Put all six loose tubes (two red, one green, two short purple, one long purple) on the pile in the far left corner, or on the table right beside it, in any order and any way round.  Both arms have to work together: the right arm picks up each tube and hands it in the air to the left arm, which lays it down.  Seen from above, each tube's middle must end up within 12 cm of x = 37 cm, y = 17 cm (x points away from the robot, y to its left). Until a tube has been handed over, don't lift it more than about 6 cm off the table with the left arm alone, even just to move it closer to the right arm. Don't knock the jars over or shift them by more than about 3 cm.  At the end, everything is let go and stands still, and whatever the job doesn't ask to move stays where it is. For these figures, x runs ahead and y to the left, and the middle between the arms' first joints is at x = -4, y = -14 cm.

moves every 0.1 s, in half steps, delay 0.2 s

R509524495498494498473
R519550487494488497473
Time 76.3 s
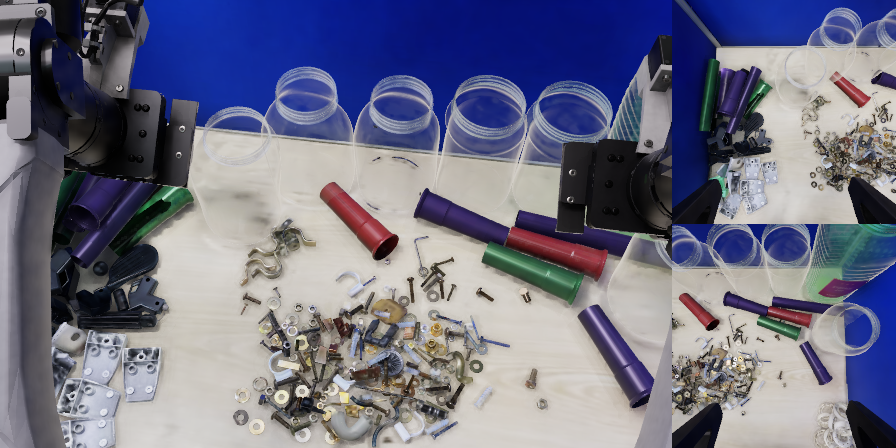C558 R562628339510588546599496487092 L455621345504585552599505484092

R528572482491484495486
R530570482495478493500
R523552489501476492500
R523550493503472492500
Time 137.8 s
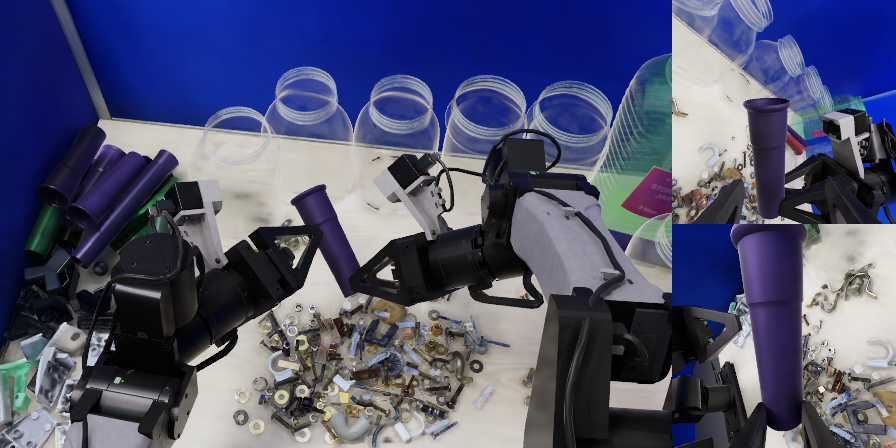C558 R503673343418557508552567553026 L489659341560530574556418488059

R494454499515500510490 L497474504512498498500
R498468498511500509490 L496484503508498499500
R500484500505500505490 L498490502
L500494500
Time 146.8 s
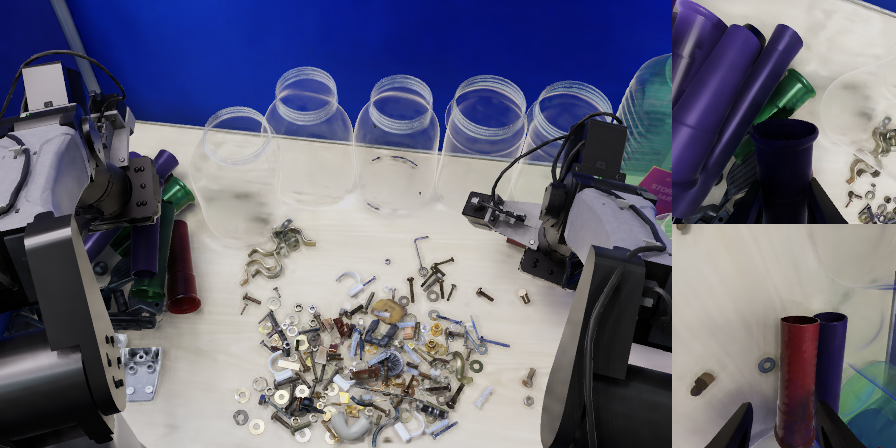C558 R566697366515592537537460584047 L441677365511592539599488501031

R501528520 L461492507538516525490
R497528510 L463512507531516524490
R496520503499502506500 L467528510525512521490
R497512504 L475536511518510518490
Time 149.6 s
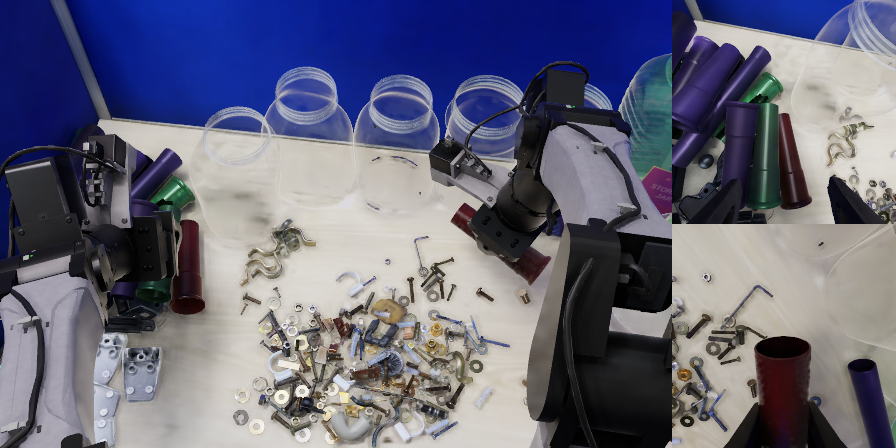C558 R545688365488598519563493577031 L447670351513571569599489493063

R433432483490520532490 L583480457501494462500
R427434481489522536490 L585478459500492458500
R438440486492518529490 L574484462499494464500
R434440486490518534490 L570480465501492464500
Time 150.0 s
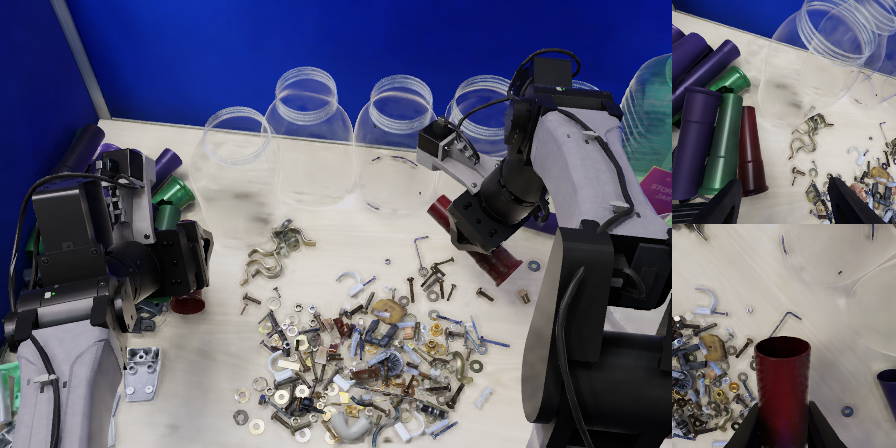C558 R535683363476596514571508570031 L458668346522566572597475494063

R427436485487520538490 L574480464503490461500
R440442490490516532490 L563484470504492467500
R434440488488518534490 L557474472507486465500
R427440485485520538490 L558468478507482463500
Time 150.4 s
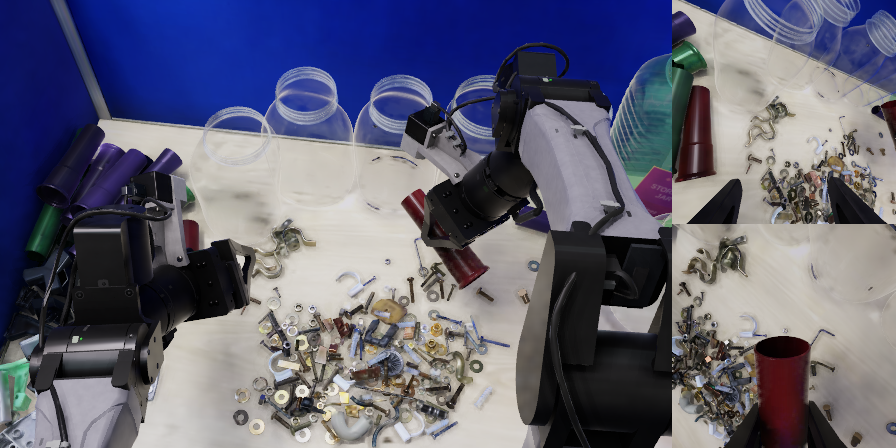C558 R527680362464593510575522563031 L468667341531562572592462493063

R442446487490516532490 L548472482508486471500
R436442488488518534490 L550466481510484466500
R434438488489520536490 L542464484510478466500
R442442489490516532490 L540470485508482471500
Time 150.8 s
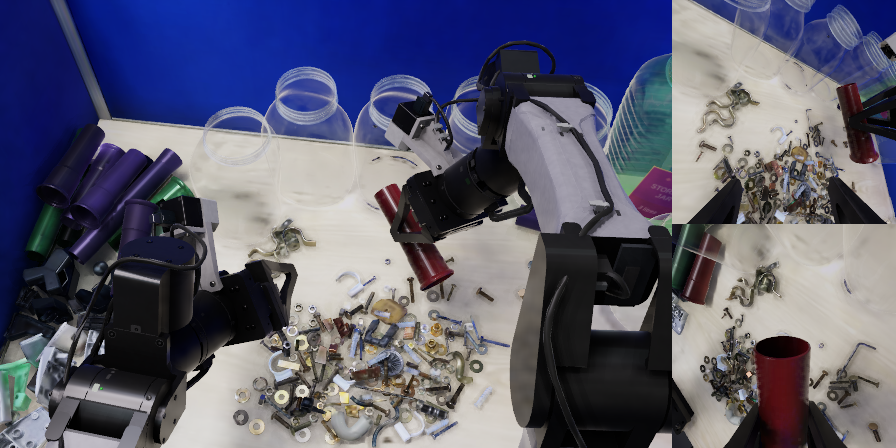C558 R517676360450586507576540552031 L480665334540554574585448492063

R444440487492516531490 L529464490508480471500
R450440488496514529490 L518462498510476470500
R452442488498514529490 L521466493508480471500
R456442490501512526490 L521468493509482473500
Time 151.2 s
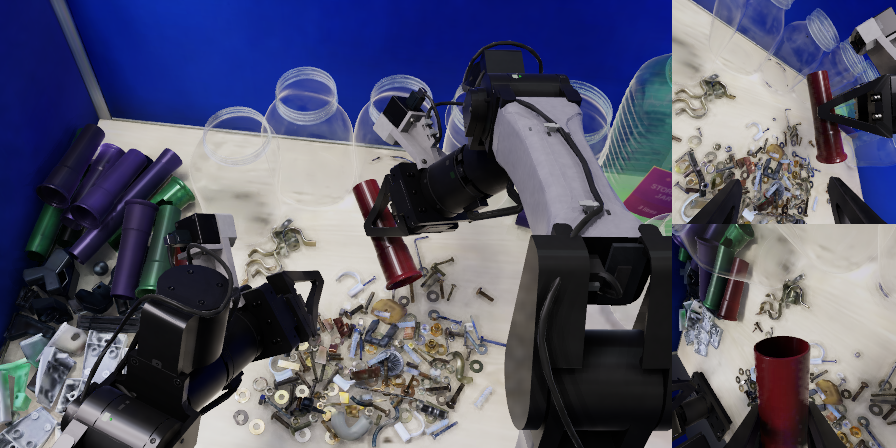C558 R509673359439579504574554540031 L488663331544548576579439493063

R469442494507508519490 L506468503507482479500
R473438497510506517490 L503470504508484481500
R475438497512506517490 L502470502510486481500
R475438495512504517490 L508470497510488481500
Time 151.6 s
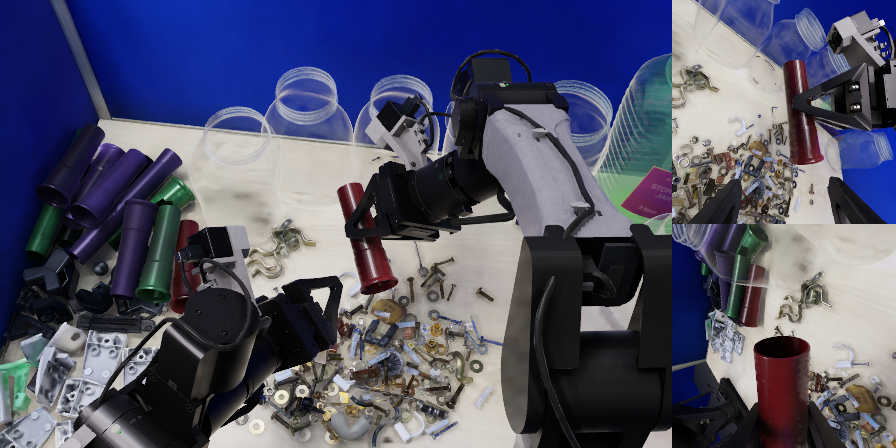C558 R504672357433574502571564530031 L492662328545544578574433494063

R475438493512504517490 L512470496508490481500
R475438495512504517490 L510468499508490481500
R475440493512504517490 L508470499508488481500
R481444494514502514490 L504474499508490485500
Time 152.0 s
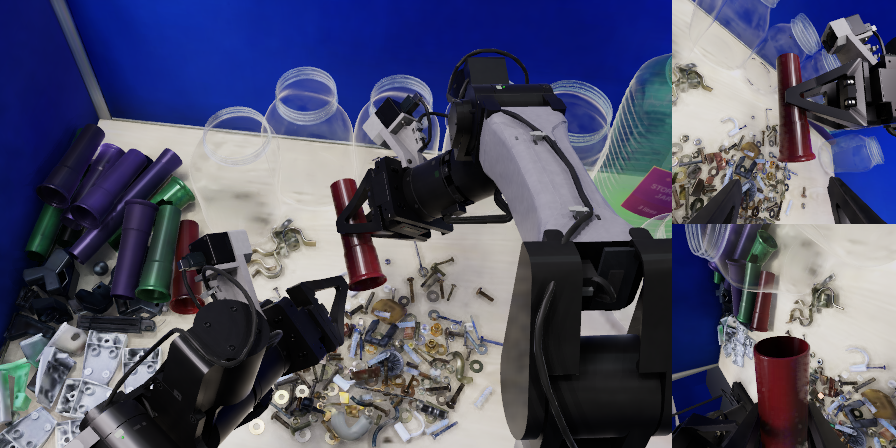C558 R501670357429570503568568526031 L494661327545540579571430495063

R485446496515500510490 L498478502506490487500
R490448497517500508490 L495478505505490489500
R492450497517498506490 L496478503505492489500
R491450495519498506490 L498480502505494489500
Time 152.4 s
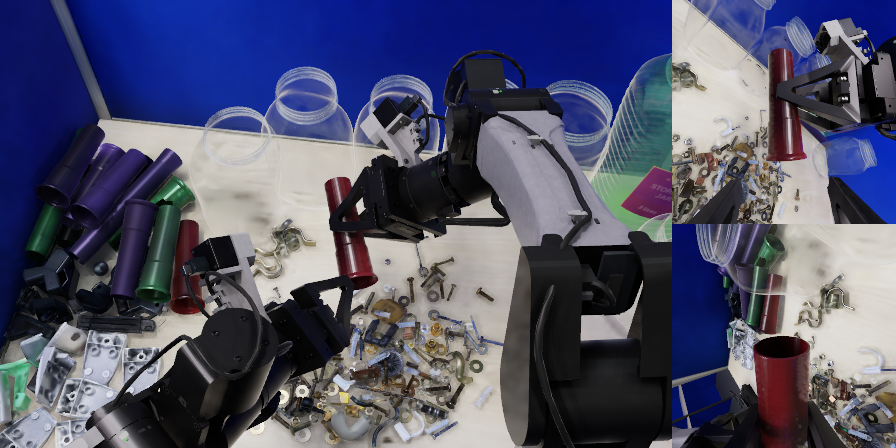C558 R499669357426568503566571523030 L496660327545538581570428495063

R493450495519498506490 L498480500505496489500
R493456495517498506490 L498482500505496491500
R496470499513498504490 L498486500503498494500
R498488500 L500494500
